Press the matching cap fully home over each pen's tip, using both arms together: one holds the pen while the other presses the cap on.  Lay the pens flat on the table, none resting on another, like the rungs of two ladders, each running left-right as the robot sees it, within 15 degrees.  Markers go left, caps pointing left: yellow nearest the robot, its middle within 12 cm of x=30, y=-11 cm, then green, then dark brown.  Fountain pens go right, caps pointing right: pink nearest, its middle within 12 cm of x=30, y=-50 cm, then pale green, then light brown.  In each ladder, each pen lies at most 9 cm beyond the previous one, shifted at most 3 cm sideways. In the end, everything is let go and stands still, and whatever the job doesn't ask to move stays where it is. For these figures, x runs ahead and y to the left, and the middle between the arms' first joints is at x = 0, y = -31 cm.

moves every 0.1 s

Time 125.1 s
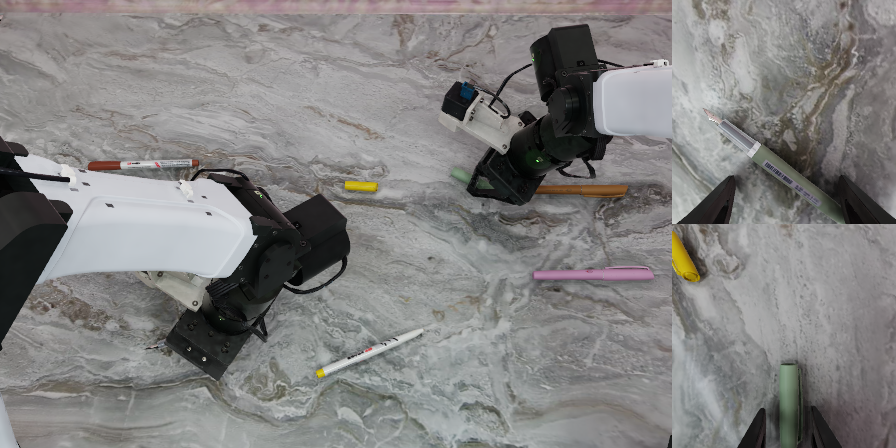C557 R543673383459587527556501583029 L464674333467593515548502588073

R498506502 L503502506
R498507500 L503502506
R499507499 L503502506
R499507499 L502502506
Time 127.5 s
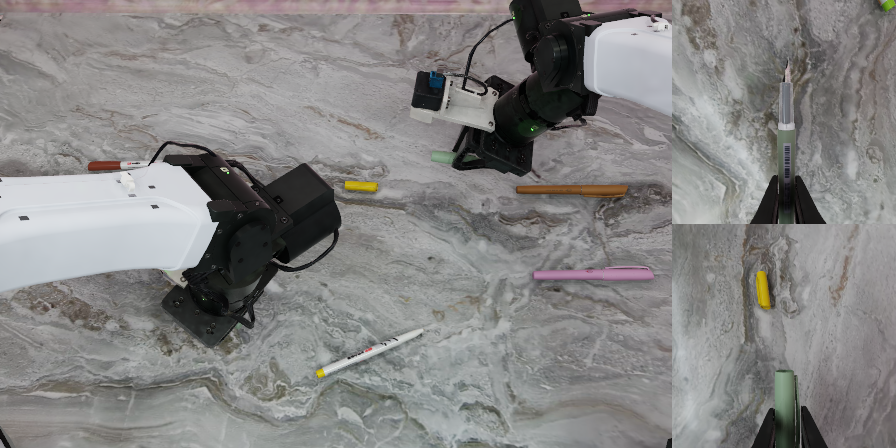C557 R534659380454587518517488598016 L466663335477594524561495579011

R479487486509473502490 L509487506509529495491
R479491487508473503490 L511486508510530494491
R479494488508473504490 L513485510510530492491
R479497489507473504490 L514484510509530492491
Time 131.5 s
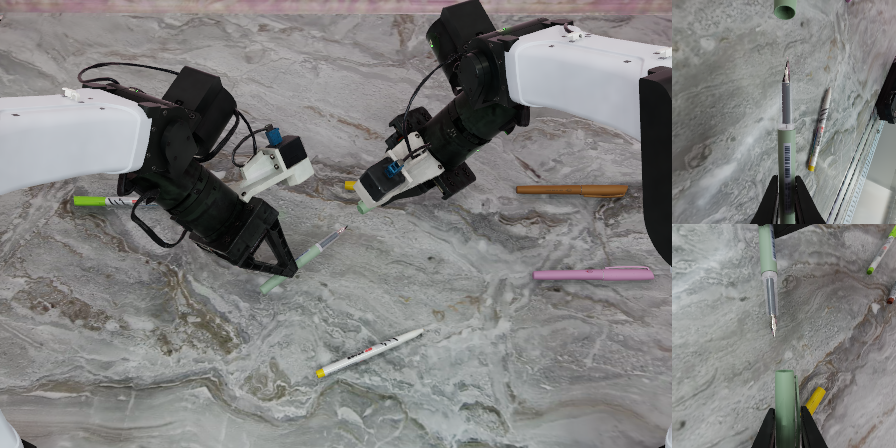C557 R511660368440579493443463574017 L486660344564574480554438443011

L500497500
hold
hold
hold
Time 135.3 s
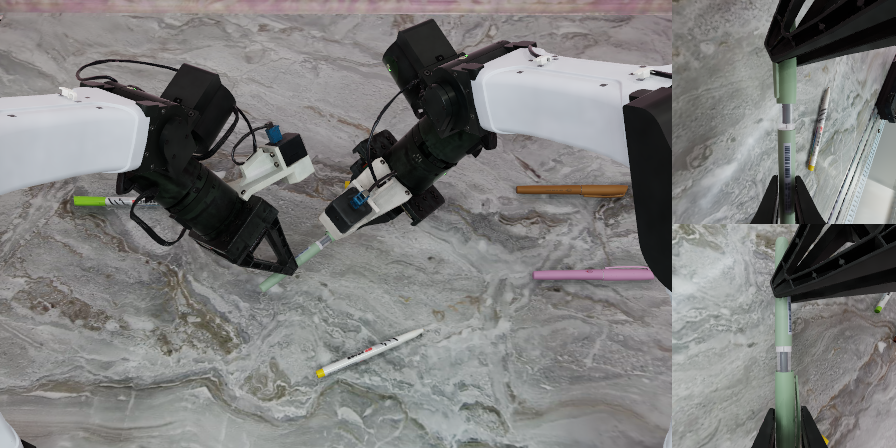C557 R501660358440579490439463570017 L486659344564574481554439442011

R488500486498500500490 L503498504502499498491
R487500485 L504497505502499498491
R489499483496498502490 L507494510505500496491
R486497478494496503490 L510490517508500494491
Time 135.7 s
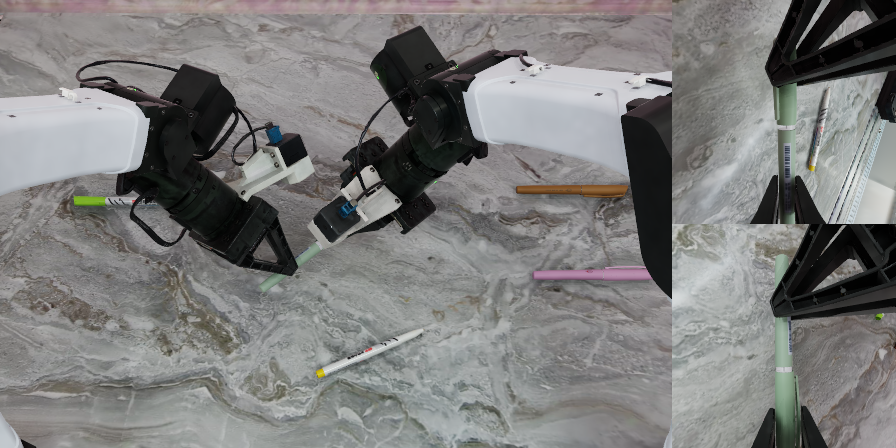C557 R499660356440580490439463570017 L486659344564574481553439442011

R483495473492494505490 L514486523511500492491
R480494467489493507490 L517482529515500490491
R477492462488491508490 L520478534518500488491
R473490456486490510490 L523474540521500486491
R470487451484489511490 L527469545524501484491
R469486446482487513490 L529464549527501482491
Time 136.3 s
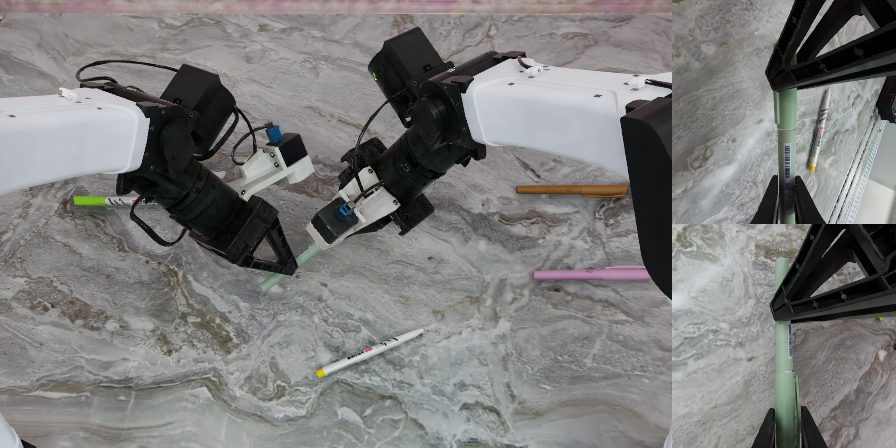C557 R499660356440580491439463570016 L486659344564574481554439442011

R469485446482487513490 L529464549527501482491
R469486446482487513490 L529465549527501482491
R472488453484489511490 L526469543523501485491
R476490459486490510490 L523474538520501487491
R479492465488492508490 L519478533517500489491
R482493471490493507490 L516483527514500490491
R485495477492495505490 L513486522511500492491
R488497482494496504490 L510490517508500494491
R489497482494496504490 L510490516508500494491
R491498486495497503490 L507493512506499496491
R493499489496498502490 L505494509504499497491
R495499492497498501490 L504496506503499498491
R496500493497499501490 L503497505502499498491
R498500495498499500490 L502498504501499499491
R500500497 L501498502
R501501499499500500490 L501499500500499500491
R503501502 L500500499499499500491
R503501502
R503501501
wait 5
R501501500 L499500499500500500522
R500500501500500500490 L499499500500500500522
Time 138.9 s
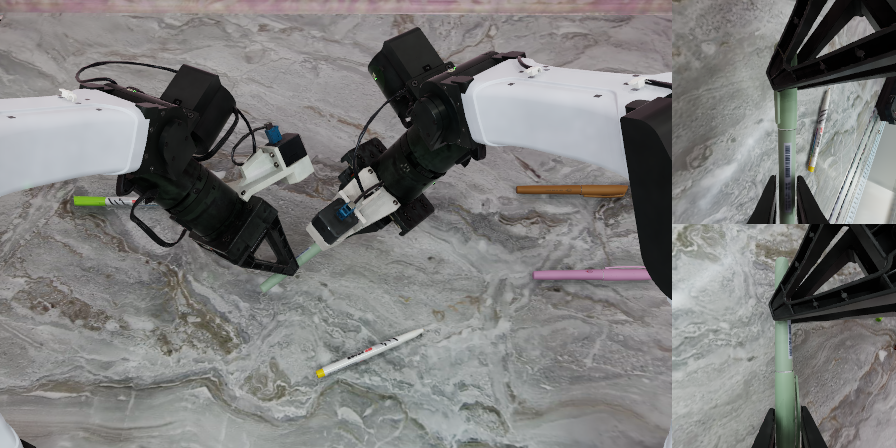C557 R499660356441580490439463570016 L486659344565574481554438443022

R501500502 L497497500500500500518
R501500504 L495494501
R508492507500502500490 L490487499502502501500
R515484510499503499490 L486480498504503503500
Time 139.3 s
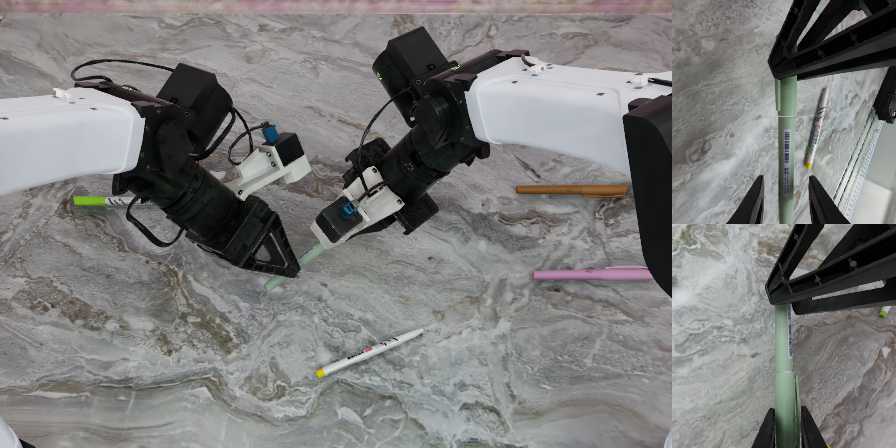C557 R501660357441580490439465571016 L485658343564574481555438443031

R526479512498507498490 L495481490510505505500
R533476511498510497490 L505487483514507508500
R540481506497512497490 L512497480516508510500
R543487504496512496490 L515507479515507511500
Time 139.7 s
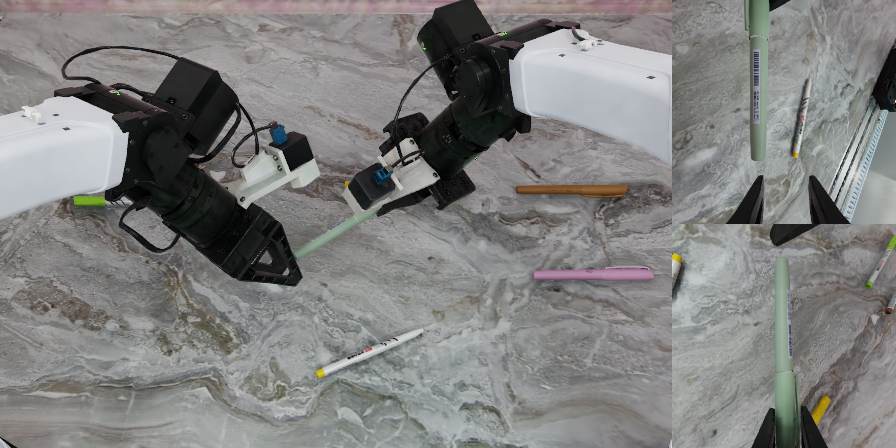C557 R511654361441581495447467578016 L488652336561578486552448432031

R539496500495510496490 L511511490513504510500
R540503498494510495490 L509512496514502509500
R542504497494509495490 L510511498516502508500
R537502497495508495490 L508510499515502507500
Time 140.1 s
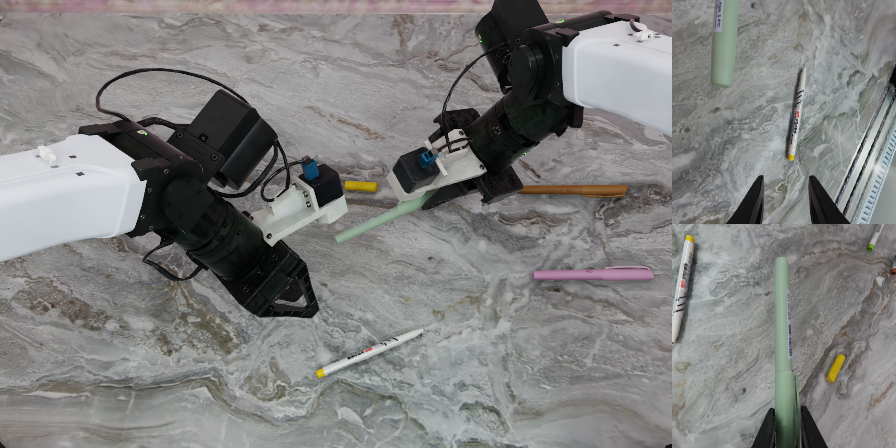C557 R524653362443582497456473585016 L491655330554584491551459424031

R540500499496509496490 L509510500516503507500
R541500498495509496490 L509510502517503506500
R537501496495507496490 L508510503516502506500
R540501497495508496490 L509511502517503505500
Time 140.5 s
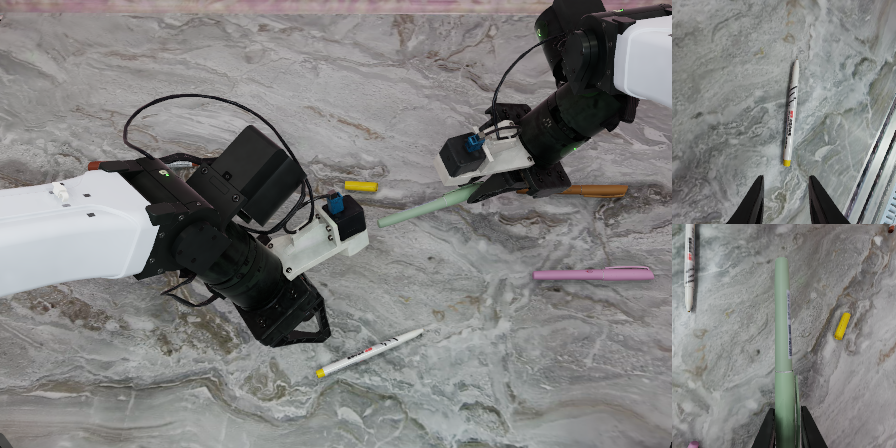C557 R537653364445583499465477591016 L494658326550587497548470417031

R540501496494508496490 L510510504519503505500
R536501496495507496490 L509510505518503504500
R539501496494508496490 L510508505518503504500
R540500497494508496490 L511508506519503503500
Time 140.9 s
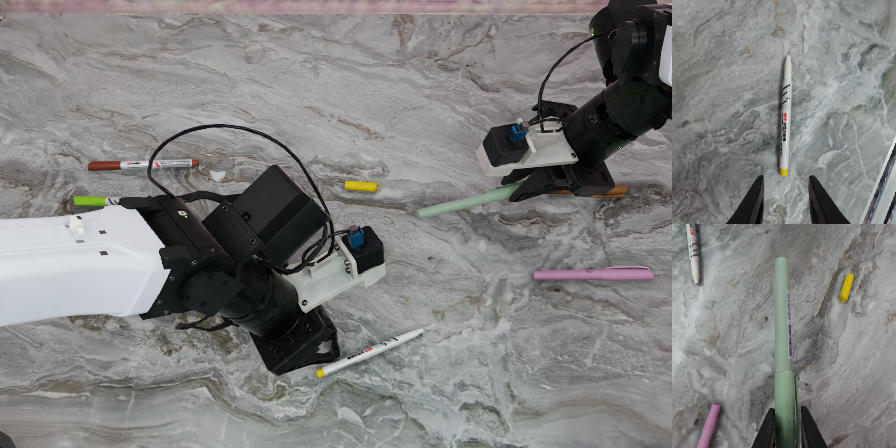C557 R549653364446584501474483595016 L497662323546589505544482412031

R536500497495507496490 L511506506518503503500
R539501499495507497490 L510504506516502502500
R539504500494507497490 L509502509515501501500
R535505499494506497490 L508501509513500501500
